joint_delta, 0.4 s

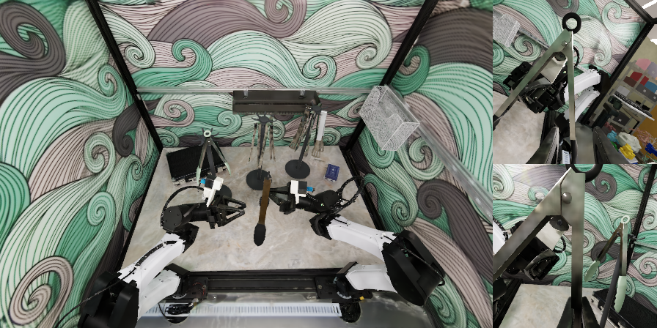R joints 33 77 33 68 -47 7, 223 -9 329, 12 95 27, 97 -17 19, 7. L joints -22 58 24 69 66 -65, 156 74 342, -4 -97 23, -84 16 52, 33. Camera -130 60 887, 65 0 -76, 0 -100 0

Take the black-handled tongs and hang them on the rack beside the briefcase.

R501498502499502499493 L502503502501489500501
